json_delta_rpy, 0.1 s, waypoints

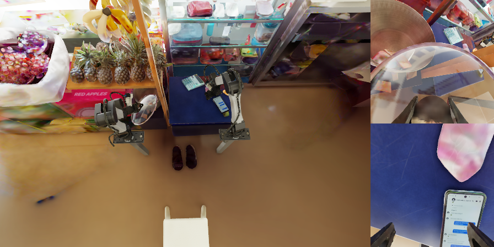R 368 -258 150, 1 5 -100, 43 -90 -4, 89. L 243 304 283, 59 -57 -57, -19 -78 59, 40. Camera -338 -14 1498, 33 -1 -94, -3 -100 0

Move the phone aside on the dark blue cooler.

{"right": {"position": {"x": -16.5, "y": -43.6, "z": -6.7}, "rotation": {"roll": -2.6, "pitch": 4.3, "yaw": 0.5}, "grip": 0.98}, "left": {"position": {"x": 0.0, "y": -0.6, "z": 0.7}, "rotation": {"roll": -0.3, "pitch": 0.4, "yaw": 0.0}, "grip": 0.00}}
